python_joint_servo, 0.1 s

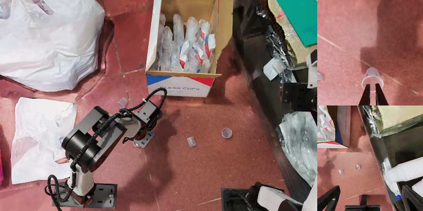R joints -13 77 97 -83 -5 -12, 276 -331 459, 45 -2 -89, -1 -100 2, 94. L joints -37 114 44 -16 0 0, 225 111 68, 5 -4 -100, -60 -80 0, 9. Camera -2 34 1211, 29 1 -96, 4 -100 0
right.servo_j([-0.232, 1.348, 1.698, -1.454, -0.088, -0.205])
right.gripper.move(0.094)
left.servo_j([-0.640, 1.982, 0.762, -0.284, 0.005, 0.003])
left.gripper.move(0.009)

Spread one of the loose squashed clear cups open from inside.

left.servo_j([-0.539, 1.826, 0.759, -0.393, 0.002, -0.009])
left.gripper.move(0.000)
